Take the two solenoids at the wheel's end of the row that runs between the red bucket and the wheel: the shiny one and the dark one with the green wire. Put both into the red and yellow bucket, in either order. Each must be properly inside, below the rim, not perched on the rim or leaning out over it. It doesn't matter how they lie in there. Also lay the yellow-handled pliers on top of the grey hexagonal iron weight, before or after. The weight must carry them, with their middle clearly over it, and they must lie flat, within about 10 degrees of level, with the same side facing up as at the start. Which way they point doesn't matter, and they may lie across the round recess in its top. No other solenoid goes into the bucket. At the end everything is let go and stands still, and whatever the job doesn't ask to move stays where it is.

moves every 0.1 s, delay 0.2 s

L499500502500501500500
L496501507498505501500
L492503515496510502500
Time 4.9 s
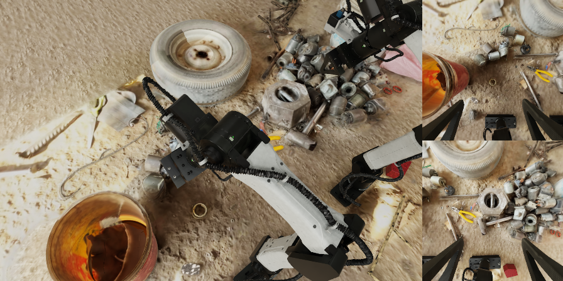C557 R592645407473589538580498560094 L490645328472589537579499562095

L487505525494517504500
L484504535493524507500
L482505543492530510500
L481509551491535512500
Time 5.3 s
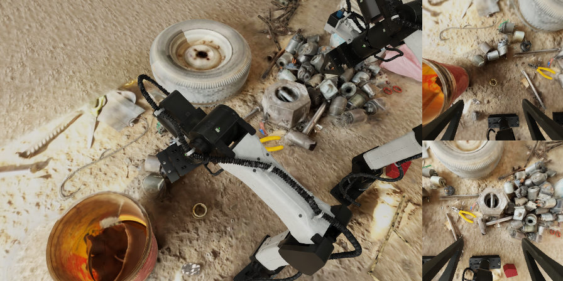C557 R592645407473589538580498560094 L487649332477591534584501555095

L481514557490539513500
L481520562490542514500
L484526566490545515500
L488531568490547515500
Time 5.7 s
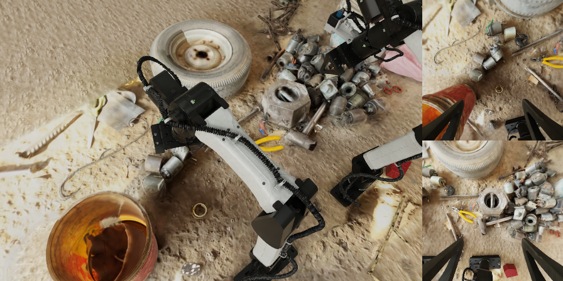C557 R592645407473589538580498560094 L482655348483594531597510523095

L493536569490548515500
L497540568490548514500
L502543565490547513500
L506545561491546513500
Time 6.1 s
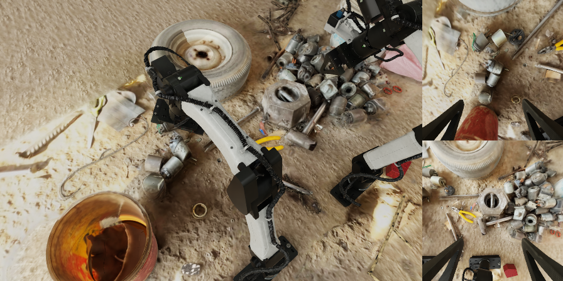C557 R592645407473589538580498560094 L479669369488596526595519476095

L510545554492544512500
L513543547493540510500
L513538541494536509500
L511533534495531508500
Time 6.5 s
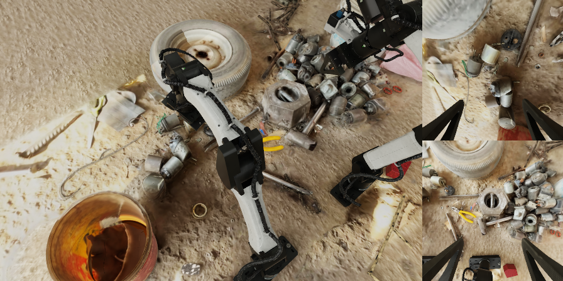C557 R592645407473589538580498560094 L482685388490597521574521436095

L510526526496525507500
L506517517497518505500
L503507510499511504500
L500501506500506502500
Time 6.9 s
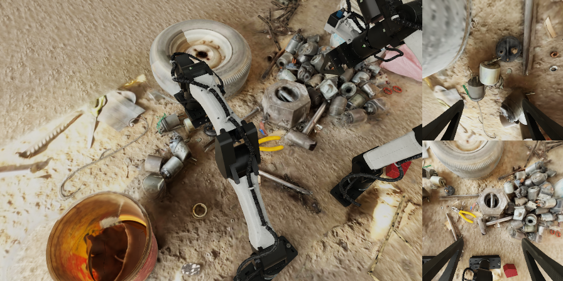C557 R592645407473589538580498560094 L486697398491598519551520417095

L500500503500504502500
L501500503499503501500
L501501502
L502501502
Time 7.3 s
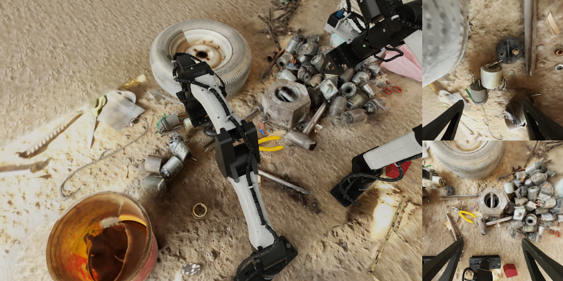C557 R592645407473589538580498560094 L486697399491598519546521414095

L503504499
L503504498
L503503498
L502502498
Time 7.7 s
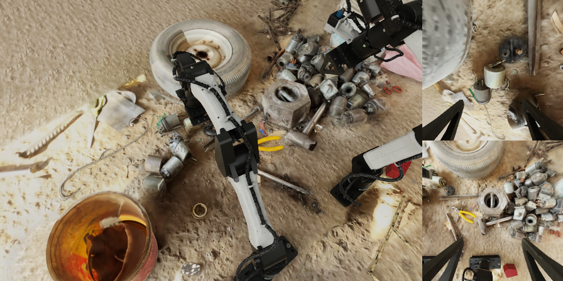C557 R592645407473589538580498560094 L485697401490597521545523414095

L502500497
L501500497
L501500497
hold
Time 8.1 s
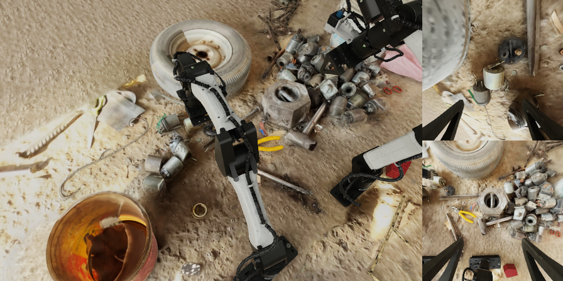C557 R592645407473589538580498560094 L486698401490598520544522413095

hold
hold
L498514503501501500480
L497529506500502500480
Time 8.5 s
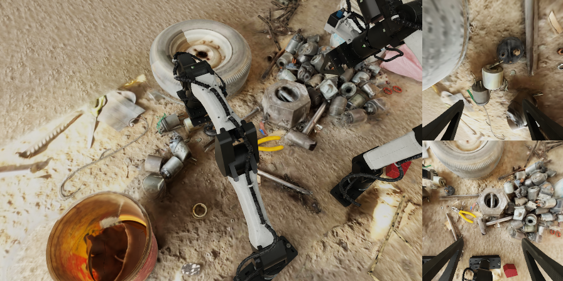C557 R592645407473589538580498560094 L486698400490598519544522413095

L495539508501503500490
L493527513504503502500
L491525515505502502500
L491522515505501502500
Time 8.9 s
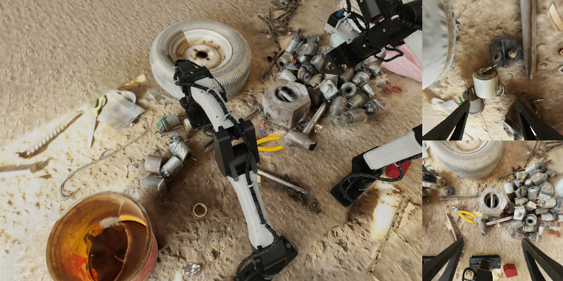C557 R592645407473589538580498560094 L487706399492599515543517411075

L492524513504500501500
L494526510
L494523509
L494519508
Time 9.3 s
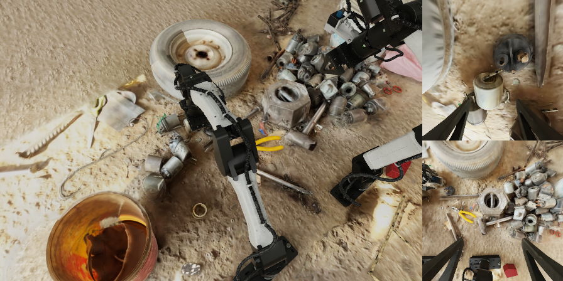C557 R592645407473589538580498560094 L486711401491598517541519411075

L495517508
L495516507
L495517506
L496518505
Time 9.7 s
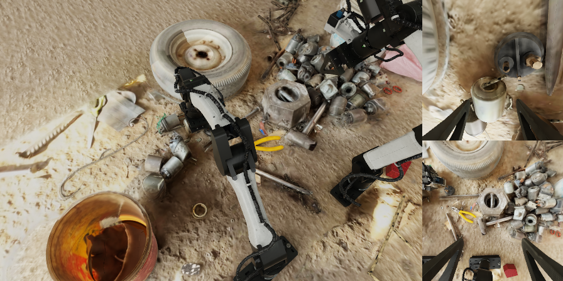C557 R592645407473589538580498560094 L485715403491598518541520411075

L496515504
L496512504
L496509504
L497508504
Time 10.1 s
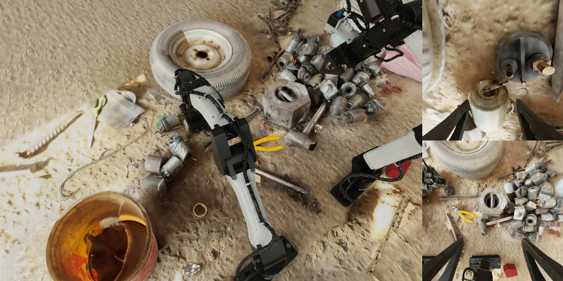C557 R592645407473589538580498560094 L485717403491598517541520411075

L497507503
L497507503
L497507502
L498505502
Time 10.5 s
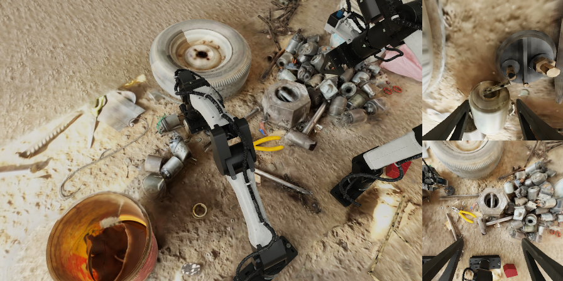C557 R592645407473589538580498560094 L484718404491598518541520411075

L499502502
hold
hold
hold
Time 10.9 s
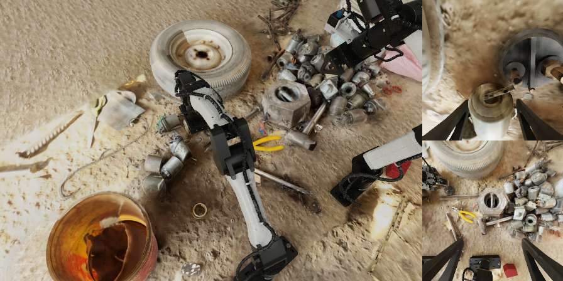C557 R592645407473589538580498560094 L484720404490598519541521411075

L501500499500500500461
L501500500500500500461
L501500499500500500478
L501500498499500499478
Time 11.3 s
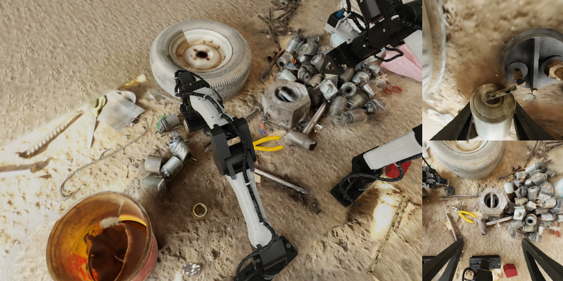C557 R592645407473589538580498560094 L484720405490598520541522412059

L501501497499500499478
L501500498
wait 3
L503476496501500500490
L504453492503500501490
L505430488504500502490
L506408483506500502490
L504409487507500503490
L499410499512500506490
L494416510516500508490
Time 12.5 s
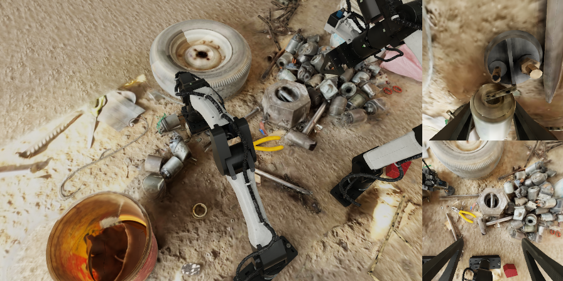C557 R592645407473589538580498560094 L487719399494599512542513410059

L492424513517500508490
L492429513516500508490
L492430513516500508490
L489415501517495508490
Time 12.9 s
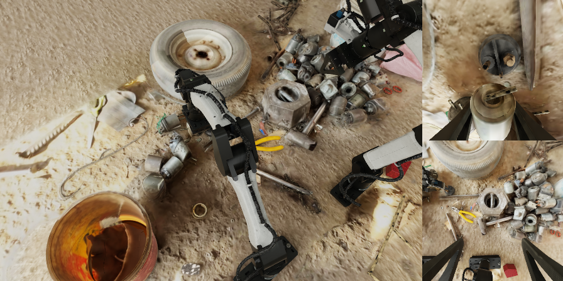C557 R592645407473589538580498560094 L488714397495599511542512410059

L490423499515495507490
L487423485513491505490
L481437470510483503490
L477448456509477501490
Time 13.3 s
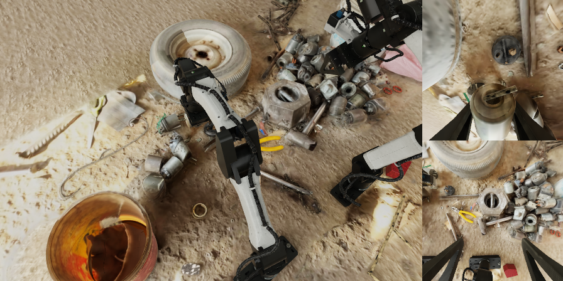C557 R592645407473589538580498560094 L486698398490597520542523412059

L476457452508474500490
L476462455508475501490
L478466466508477502490
L480470468508478502490
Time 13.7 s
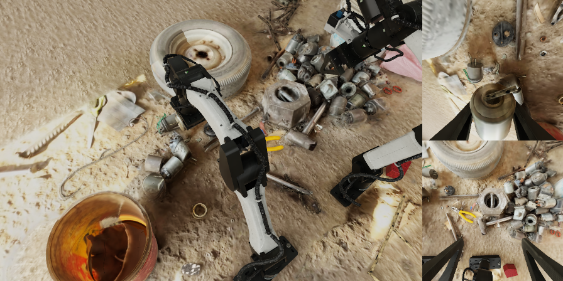C557 R592645407473589538580498560094 L481685384487597522557526422059

L480471467507479502490
L480472464507478502490
L478469463507478502490
L479469462507478503490
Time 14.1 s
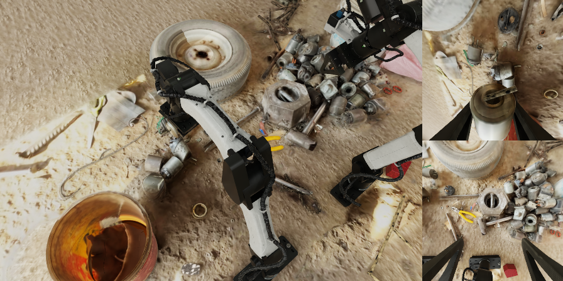C557 R592645407473589538580498560094 L475678374483596523571528435059

L480470463507479503490
L481471462506479502490
L481472462506478502490
L481473463506478502490
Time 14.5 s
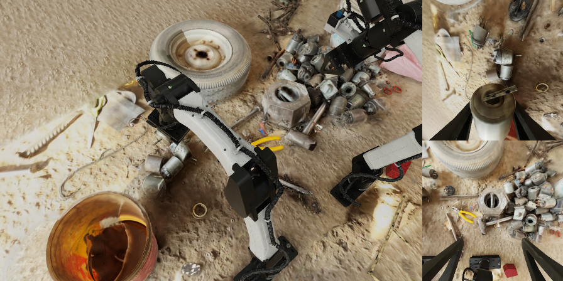C557 R592645407473589538580498560094 L470670362479595523582530451059

L480471463506478503490
L479469463507479504490
L479467463508479505490
L478466463508479506490
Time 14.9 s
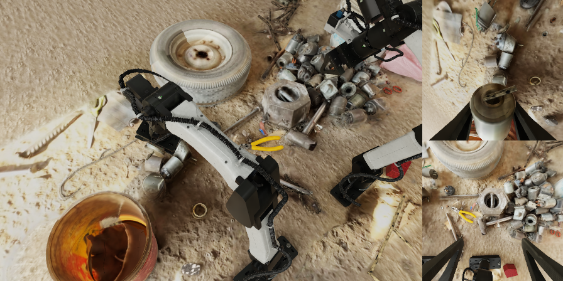C557 R592645407473589538580498560094 L465666349478596520591527468059

L479466462508479506490
L480468463508480506490
L480471462507481506490
L480473461506481507490
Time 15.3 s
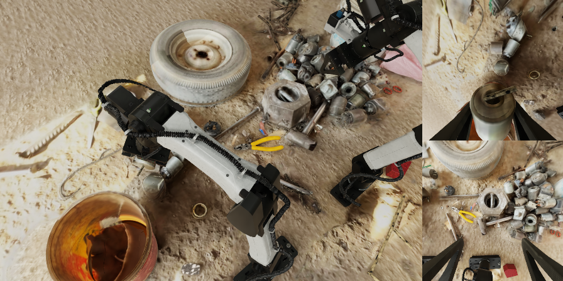C557 R592645407473589538580498560094 L459660336474595517595528487059

L479474461506482508490
L484477472505486508490
L483478471505486509490
L482478469505486509490
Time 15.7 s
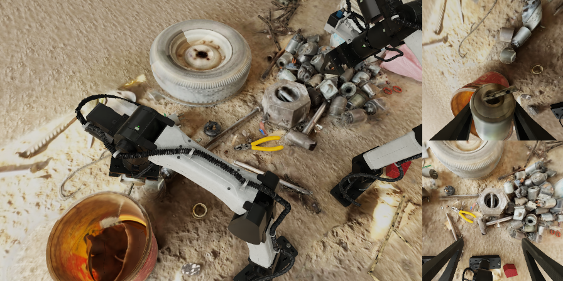C557 R592645407473589538580498560094 L454657323472595514596528504059

L478478462505483509490
L480480468504485509490
L480480469504486510490
L480481469504486510490
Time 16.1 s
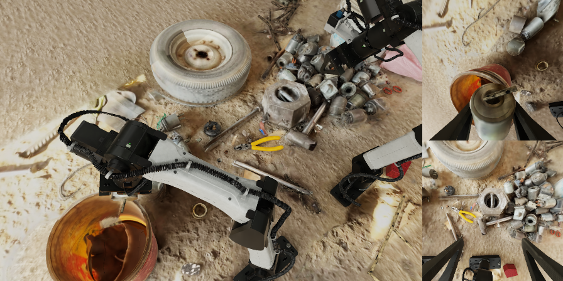C557 R592645407473589538580498560094 L451655312469594511594529517059

L477481463504484510490
L479480468503486510490
L478483468503485510490
L477489468503484509490
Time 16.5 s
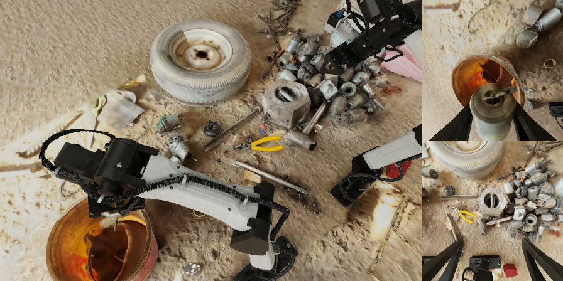C557 R592645407473589538580498560094 L447654301466594508591530529059

L475494464503482509490
L473506464502483507490
L471519469502485505490
L471528476502488504490
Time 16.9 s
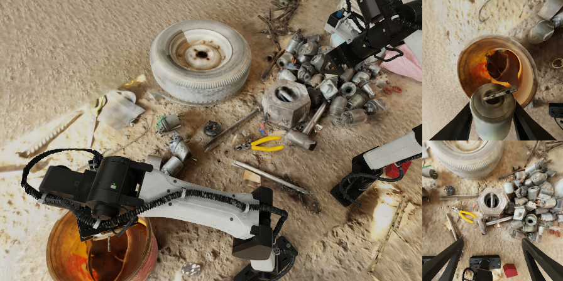C557 R592645407473589538580498560094 L445652290464593504585531542059

L473535485502491503490
L474538491502492504490
L474541497502494504490
L476528499502495506490
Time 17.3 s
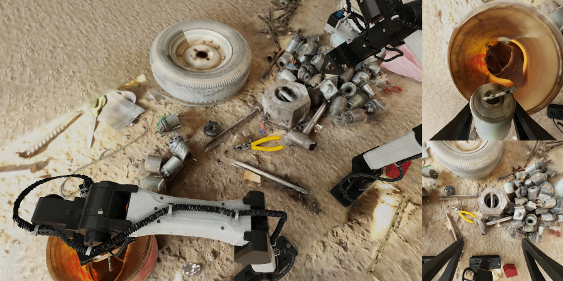C557 R592645407473589538580498560094 L444662283470595501583526550059

L476527499502495507490
L476530499502494506490
L479539499502494504490
L481533499502494503490
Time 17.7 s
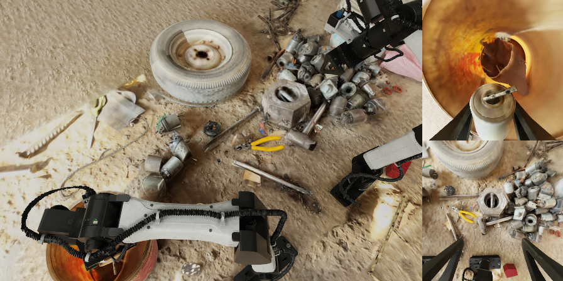C557 R592645407473589538580498560094 L442674282474596501582522552059

L481531499502495504490
L480529499502495504490
L481531499502495503490
L483530499502495502490
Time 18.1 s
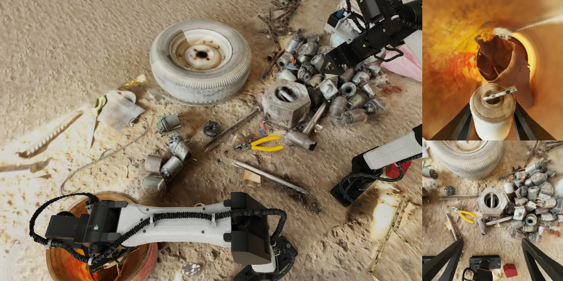C557 R592645407473589538580498560094 L442682282475597501582520554059

L483527498502496502490
L484525498502496502490
L485523498502496502490
L487523499501496501490
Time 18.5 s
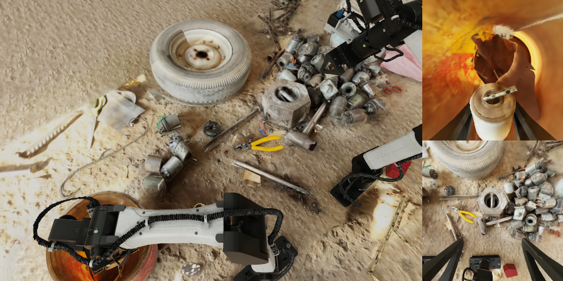C557 R592645407473589538580498560094 L441688283476597501581519555059

L488523499501496501490
L489524499501496501490
L489522499501496501490
L489519499501496501490
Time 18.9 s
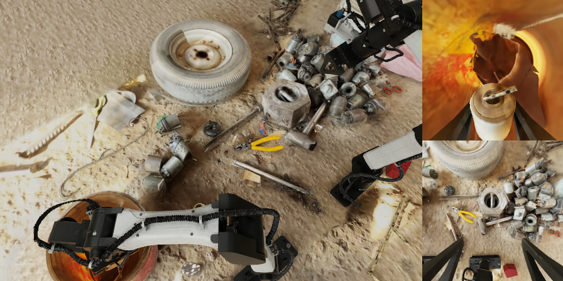C557 R592645407473589538580498560094 L440690282477597502581518556059

L489516499501496502490
L489514499501497502490
L490514499501497502490
L490514499501497502490
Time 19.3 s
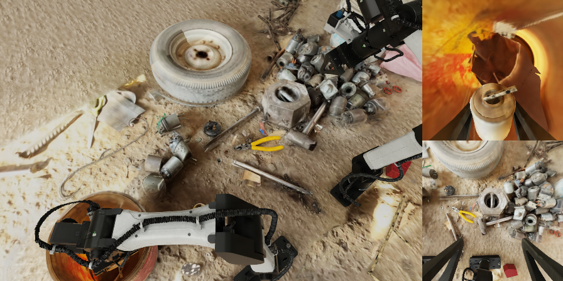C557 R592645407473589538580498560094 L440692282477597502581518556059

L491512499501497502490
L492508499
L494502499
L496499499
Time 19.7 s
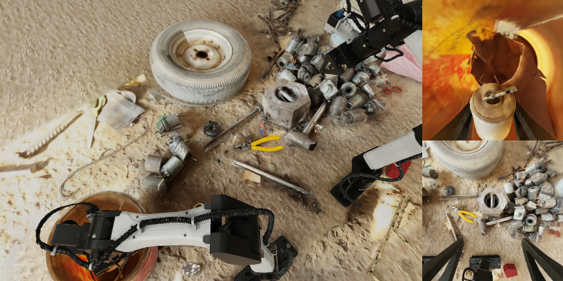C557 R592645407473589538580498560094 L439695282477597502580518558059

L499498499
hold
hold
hold
